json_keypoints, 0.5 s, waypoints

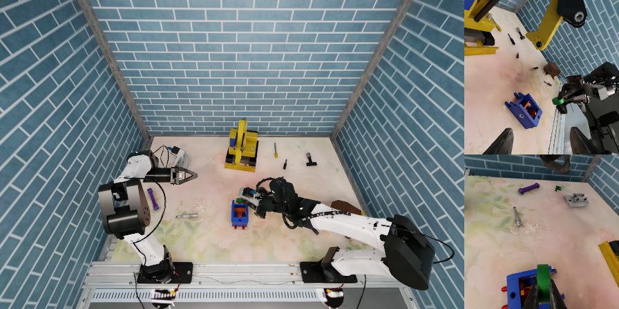R 220 11 171, 33 81 -48, 94 -26 21, 12. L 308 209 218, 14 -96 -23, -55 -27 79, 58. Camera -130 62 874, 64 -1 -77, 0 -100 1
{"right": {"points": [179.9, -86.6, 229.2, 204.6, 14.6, 167.7, 234.4, 6.5, 174.4]}, "left": {"points": [290.7, 324.5, 245.3, 286.5, 198.4, 249.1, 329.4, 219.2, 187.4]}}

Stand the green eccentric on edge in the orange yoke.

{"right": {"points": [171.9, -66.5, 236.1, 215.8, 14.5, 158.5, 232.8, 4.1, 159.8]}, "left": {"points": [295.4, 359.8, 244.1, 308.0, 234.3, 248.7, 346.8, 260.4, 185.8]}}
